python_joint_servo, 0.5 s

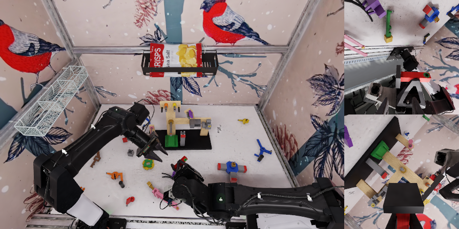R joints 82 70 47 -16 55 -92, 185 -20 212, 88 32 -36, 8 64 76, 14. L joints -27 90 85 -76 50 -59, 203 52 234, -28 -72 -63, 55 -66 51, 27. Camera -120 -6 802, 70 4 -72, 3 -100 -2
right.servo_j([1.424, 1.218, 0.813, -0.271, 0.964, -1.611])
right.gripper.move(0.014)
left.servo_j([-0.473, 1.572, 1.484, -1.331, 0.877, -1.029])
left.gripper.move(0.027)

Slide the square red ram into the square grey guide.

right.gripper.move(0.000)
left.servo_j([-0.513, 1.573, 1.445, -1.262, 0.871, -1.035])
left.gripper.move(0.026)
